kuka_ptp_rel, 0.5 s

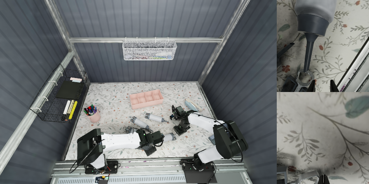R joints 20 87 44 -49 1 -9, 208 -235 22, -2 -2 -100, 48 -88 1, 2. L joints -73 92 57 -41 -3 -11, 98 -3 67, 12 -23 -97, -88 -47 0, 20. Camera -127 74 900, 64 -1 -77, -2 -100 0

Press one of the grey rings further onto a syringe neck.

R: PTP_REL {A1 0.35, A2 -0.24, A3 0.50, A4 -0.85, A5 0.27, A6 0.32}
R: GRIP(1.5)
L: PTP_REL {A1 0.00, A2 0.00, A3 0.00, A4 0.00, A5 0.00, A6 -0.23}
L: GRIP(21.4)
